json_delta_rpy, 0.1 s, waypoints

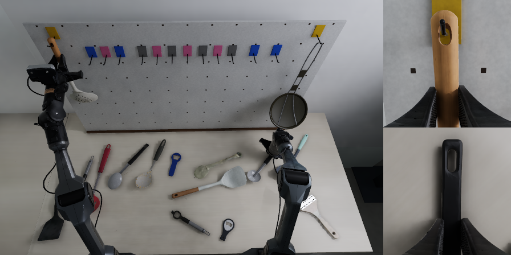R 466 -415 20, 16 -15 -98, -71 -71 -1, 17. L 589 438 544, 98 6 16, 6 -100 0, 19. Camera -115 23 1181, 54 -3 -84, -4 -100 1

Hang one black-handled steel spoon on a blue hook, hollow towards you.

{"right": {"position": {"x": -11.7, "y": 5.2, "z": 7.6}, "rotation": {"roll": 0.5, "pitch": 0.7, "yaw": -0.2}, "grip": 0.00}, "left": {"position": {"x": -0.2, "y": 0.7, "z": -0.4}, "rotation": {"roll": 0.2, "pitch": 0.0, "yaw": 0.1}, "grip": 0.38}}
